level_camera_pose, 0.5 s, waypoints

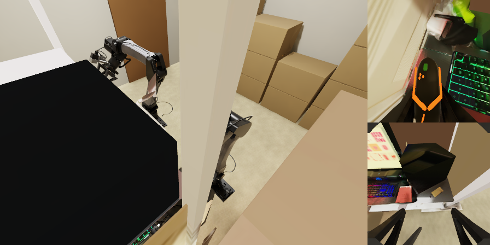R -460 499 837, -64 54 -54, -63 2 77, 92. L -69 741 155, -31 79 -53, -86 0 51, 42. Camera 1162, 0 71 70, 100 0 0
R385625459436554446437502577092 L483685289469579447414500551042

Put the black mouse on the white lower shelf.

L482683288467578447415500552000
